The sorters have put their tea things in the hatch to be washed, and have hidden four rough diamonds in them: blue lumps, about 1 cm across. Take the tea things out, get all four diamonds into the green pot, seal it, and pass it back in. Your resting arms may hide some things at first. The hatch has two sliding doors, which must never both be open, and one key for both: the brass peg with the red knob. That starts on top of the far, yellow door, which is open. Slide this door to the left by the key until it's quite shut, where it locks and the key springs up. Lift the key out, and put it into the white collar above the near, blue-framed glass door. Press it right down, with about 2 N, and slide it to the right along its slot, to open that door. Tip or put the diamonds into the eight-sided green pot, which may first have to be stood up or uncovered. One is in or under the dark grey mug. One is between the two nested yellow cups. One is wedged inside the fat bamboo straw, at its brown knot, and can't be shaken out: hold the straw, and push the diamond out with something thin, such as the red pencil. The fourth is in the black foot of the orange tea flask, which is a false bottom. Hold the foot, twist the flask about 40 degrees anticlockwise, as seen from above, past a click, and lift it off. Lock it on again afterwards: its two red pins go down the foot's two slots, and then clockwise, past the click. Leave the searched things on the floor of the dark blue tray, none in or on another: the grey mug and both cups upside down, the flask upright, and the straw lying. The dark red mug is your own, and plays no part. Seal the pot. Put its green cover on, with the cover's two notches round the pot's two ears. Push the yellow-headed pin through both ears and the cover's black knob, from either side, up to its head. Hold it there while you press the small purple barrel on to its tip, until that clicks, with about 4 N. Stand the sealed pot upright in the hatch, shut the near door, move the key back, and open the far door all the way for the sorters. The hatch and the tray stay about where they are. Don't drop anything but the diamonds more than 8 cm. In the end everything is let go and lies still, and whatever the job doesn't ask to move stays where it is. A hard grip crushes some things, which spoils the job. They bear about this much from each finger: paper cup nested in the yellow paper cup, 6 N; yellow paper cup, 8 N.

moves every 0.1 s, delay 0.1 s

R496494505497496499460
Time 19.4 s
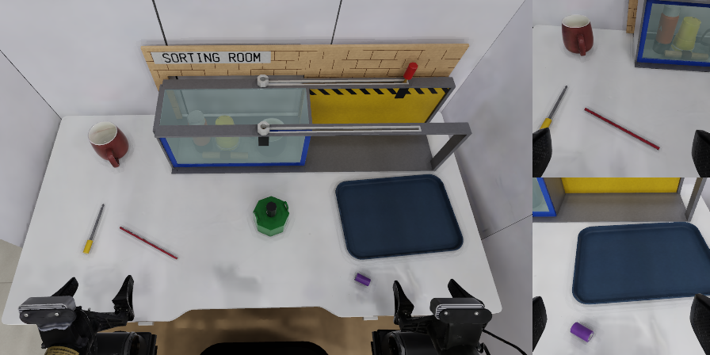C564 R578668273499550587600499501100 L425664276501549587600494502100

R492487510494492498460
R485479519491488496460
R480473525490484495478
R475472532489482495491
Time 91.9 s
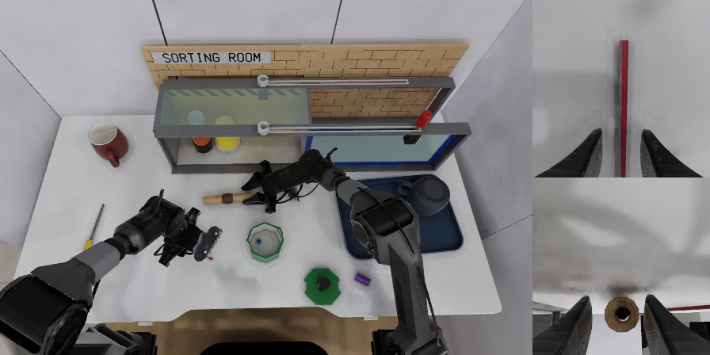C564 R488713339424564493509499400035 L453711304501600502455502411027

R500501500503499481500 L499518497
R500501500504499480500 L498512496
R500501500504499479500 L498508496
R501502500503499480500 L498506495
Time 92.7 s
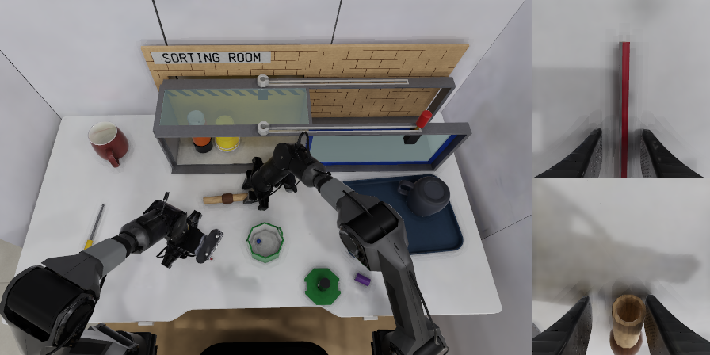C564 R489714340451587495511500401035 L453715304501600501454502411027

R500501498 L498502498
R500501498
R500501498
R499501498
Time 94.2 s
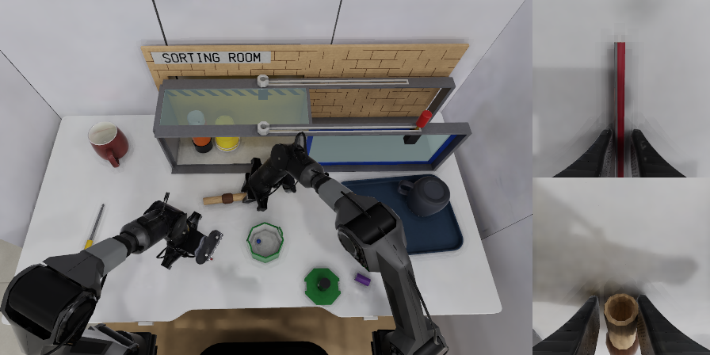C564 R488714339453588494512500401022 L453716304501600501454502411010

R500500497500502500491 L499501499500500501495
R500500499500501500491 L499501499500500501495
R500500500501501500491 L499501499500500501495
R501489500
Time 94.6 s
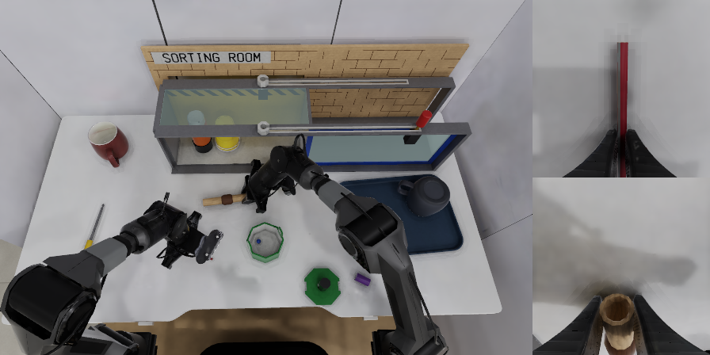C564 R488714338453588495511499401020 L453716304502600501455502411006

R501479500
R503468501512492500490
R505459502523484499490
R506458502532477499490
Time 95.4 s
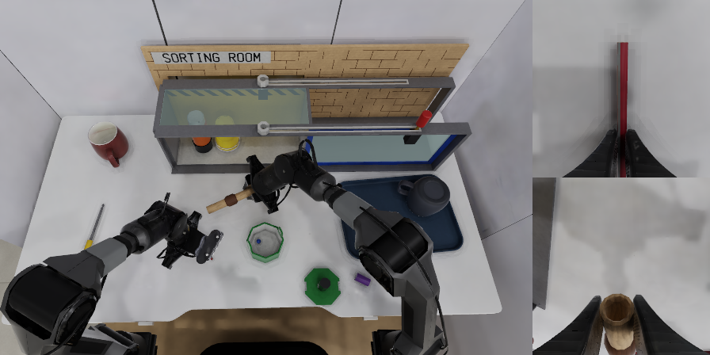C564 R491699336456588515541535416020 L453716304501600502455502411006

R508466498538473494490
R508465496538473494490
R508465494538473493490
R508464492538473493490 L499492500
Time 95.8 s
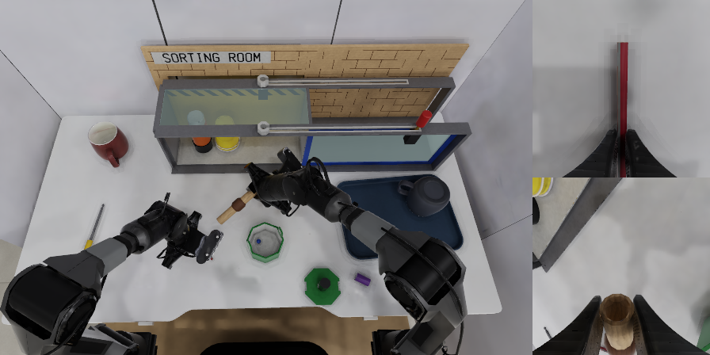C564 R495690333454582533565557450020 L453716304501600502455502411006

R508464491538474492490 L499484500
R507465489538474492490 L505472513509494498495
R507466487538474492490 L514461530520488494495
R507467483538474492490 L527454545530482487495
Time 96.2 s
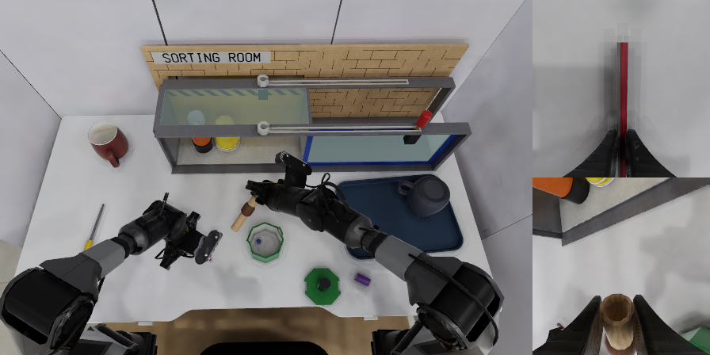C564 R497683329450573547579561488020 L452714303500600500456500410006

R507467481539475491490 L536452551535480482495
R506469478539475492490 L546445550536481475495
R506470476540476492490 L551439545534482469495
R505474473540476492490 L556432534530486463495
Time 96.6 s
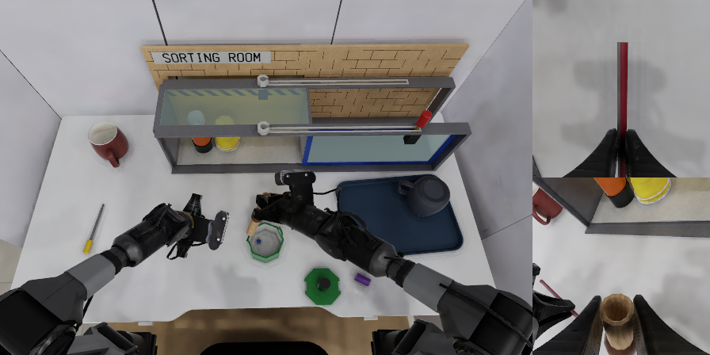C564 R500675321443560556582548533020 L461703315509594532476533409006

R505476470540476493490 L559427524527489459495
R505482465541476493490 L561424510521494456495
R506488461541477494490 L560423499516497454495
R505502466534481496490 L558422486511502454495
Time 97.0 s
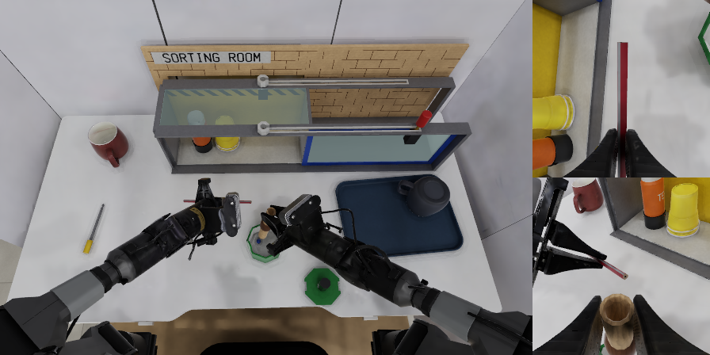C564 R503671309430541559569515571020 L481683324539569560511562422006

R504513473528485499490 L555422477507506454495
R501516485518491501490 L551423466503510455495
R499515494510496502490 L547423459499513456495
R498507500506498502490 L540426450494517458495
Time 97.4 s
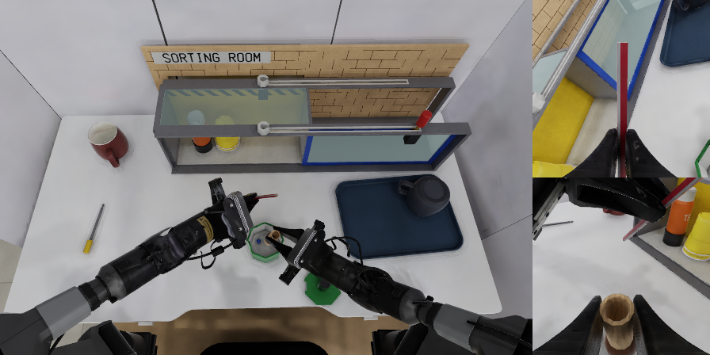C564 R505677301423530556557494582020 L496666318565545562533557425006

R499500502504500502490 L536428443492521461495
R499496503503501502490 L528441440490523466495
R500495503502501502490 L520452441489523470495
R500496503 L510472461493516480495
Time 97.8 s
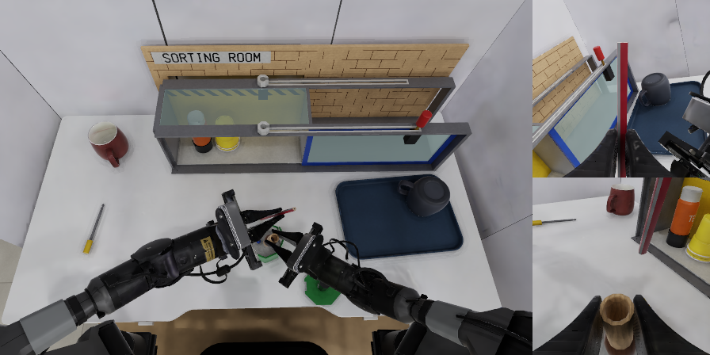C564 R504679300421529555555491583020 L509648302588519545537534414006

R500496503 L503487480497508488495
R500496503 L499491492501503493495
R500498502 L498489497502501495495
L499486499502500495495
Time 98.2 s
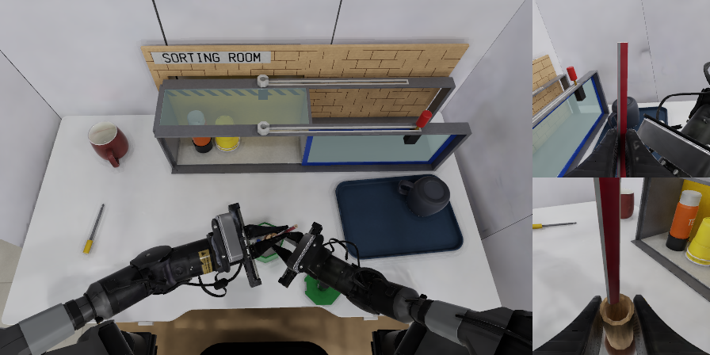C564 R504679300421527555555491583020 L511645293594509531529523407006

L499486500501500496495
L498486500501500496495
L499486500502500496495
L499487499502500496495
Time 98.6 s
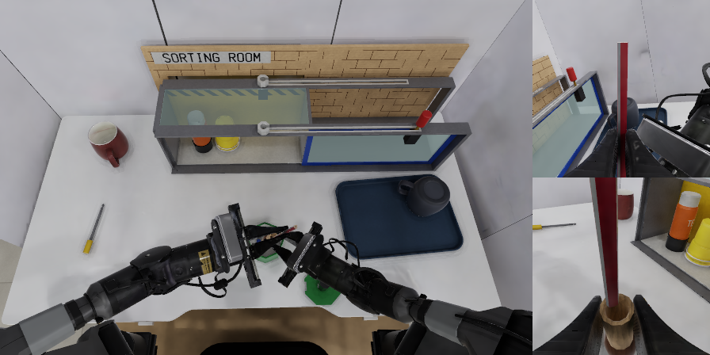C564 R504678300421527555555491583020 L511645293595509531529522407006

L499488499502500497495
L499490500502500497495
L499493501
L500496501
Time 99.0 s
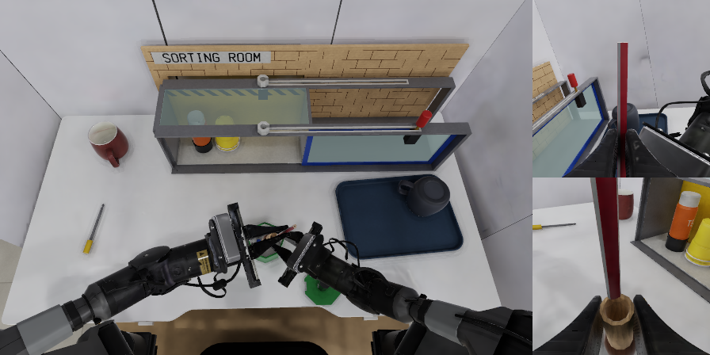C564 R504678300421527555555491583020 L511643292595506531529522407006

L500498501
hold
hold
hold
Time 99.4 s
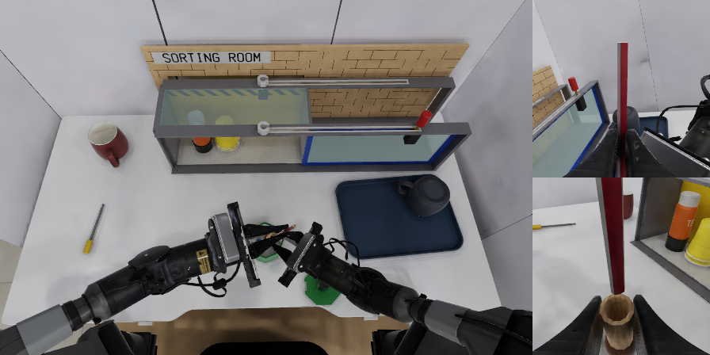C564 R504678300421527555555491583020 L511642292595505531529523407006

hold
L499504501
L499507501500500501495
L498509501
L499510500
L499511500
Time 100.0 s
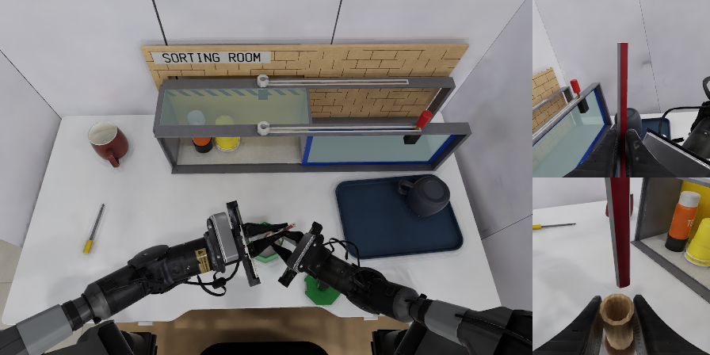C564 R504678300421527555555491583020 L511642293595504531529524407006

L500510500
L500510500
L500510499
L500510499
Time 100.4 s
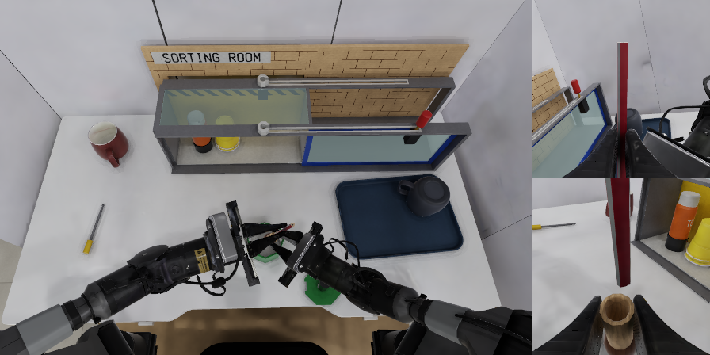C564 R504678300421527555555491583020 L511642293595503531529524408006

L500508500
L501505500
L501504500
L501503500
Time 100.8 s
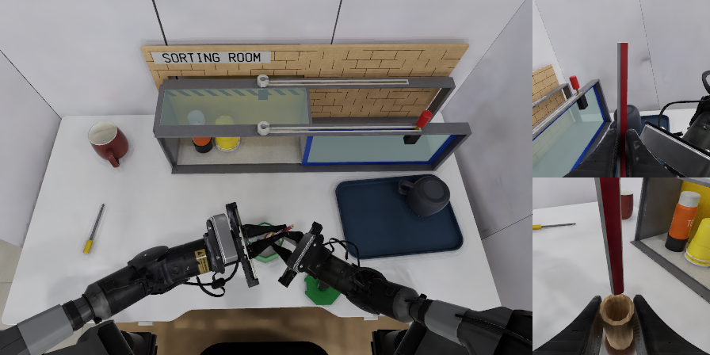C564 R504678300421527555555491583020 L511643293595505531529523407006

hold
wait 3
L500501500
L500503501
L500506501
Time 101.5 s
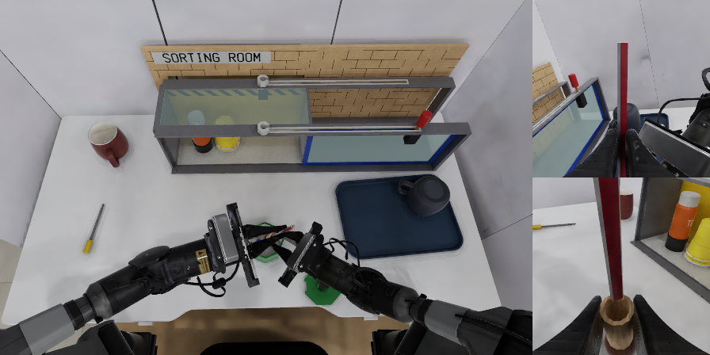C564 R504678300421527555555491583020 L511644293595505531529523407006

L500508502
L499507502
L499507503501499501495
L498507503
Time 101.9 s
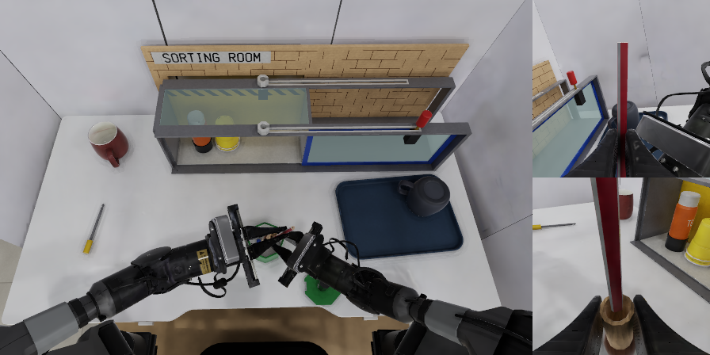C564 R504678300421527555555491583020 L511646293595505531529523407006

L498508503
L498507502
L499507502
L499508503
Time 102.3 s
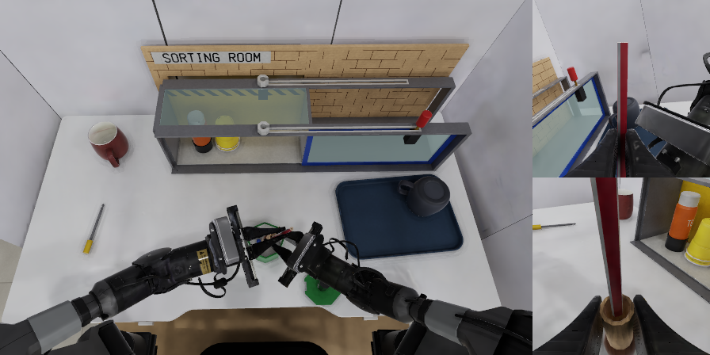C564 R504678300421527555555491583020 L510649293595506531529524407006

L498508503
L498507503
L498507503
L499508503
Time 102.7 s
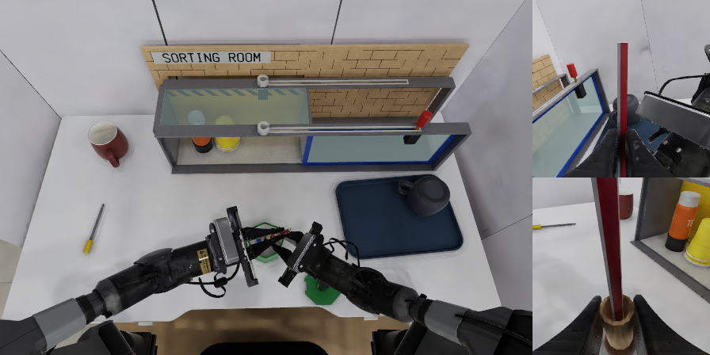C564 R504678300421527555555491583020 L510652294595506531529524407006

L499509503
L498507502
L498507502
L498507502
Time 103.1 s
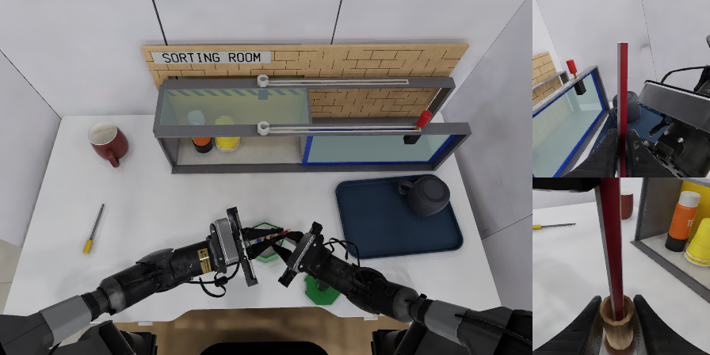C564 R504678300421527555555491583020 L510655295595506531529524407006

L499508503
L499507503
L498508503
L498508502
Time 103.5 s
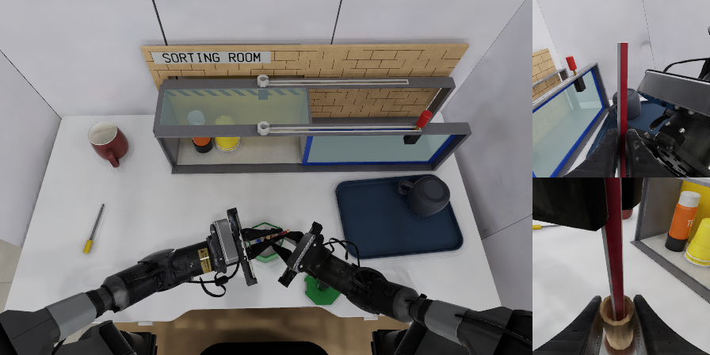C564 R504678300421527555555491583020 L510657295595506531529524407006

L498508502
L499507502
L498507503
L498508503
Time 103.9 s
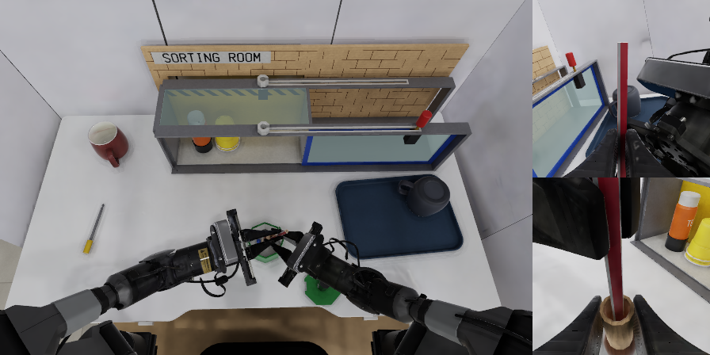C564 R504678300421527555555491583020 L509660296595506531529524407006

L498508503
L499507502
L498508502
L498510503
